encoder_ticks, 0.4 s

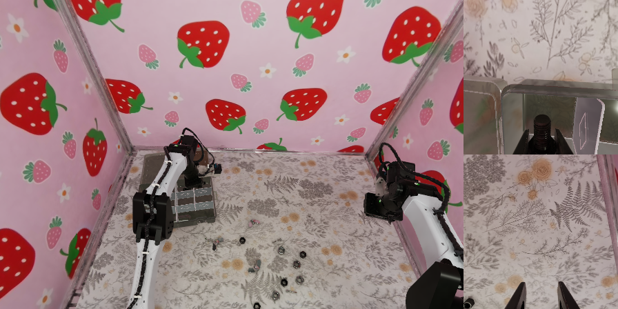R joints -13 94 81 -58 1 0, 357 -394 161, 31 -8 -95, -25 -97 0, 31. L joints -7 148 138 -70 10 70, 530 209 47, 16 -19 -97, -97 -22 -12, 25. Camera -55 53 890, 67 2 -75, 3 -100 0
1897,3117,2970,1387,2054,2049,31,1965,3731,3616,1256,2158,2847,25

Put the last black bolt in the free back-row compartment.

1897,3117,2970,1387,2054,2049,31,1969,3732,3630,1250,2176,2853,0
